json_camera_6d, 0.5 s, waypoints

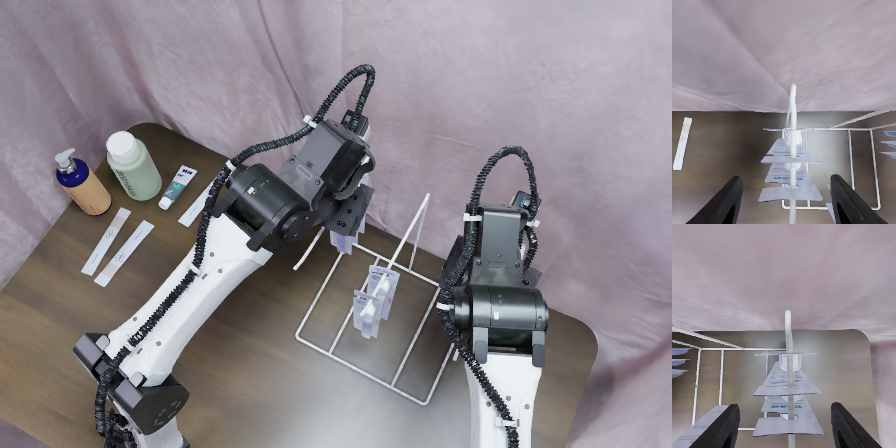R 205 60 820, 27 -11 96, 89 42 -20, 63. L 4 -44 859, 27 -13 95, 89 42 -19, 63. Camera 1063, 0 -43 -91
{"right": {"position": [0.205, 0.060, 0.820], "rotation": [0.379, -0.902, -0.204, 0.886, 0.418, -0.199], "gripper": 0.063}, "left": {"position": [0.004, -0.044, 0.859], "rotation": [0.374, -0.899, -0.228, 0.889, 0.418, -0.190], "gripper": 0.063}}

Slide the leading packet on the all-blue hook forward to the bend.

{"right": {"position": [0.205, 0.061, 0.817], "rotation": [0.378, -0.903, -0.205, 0.887, 0.417, -0.200], "gripper": 0.063}, "left": {"position": [0.004, -0.041, 0.861], "rotation": [0.386, -0.898, -0.211, 0.884, 0.425, -0.192], "gripper": 0.063}}
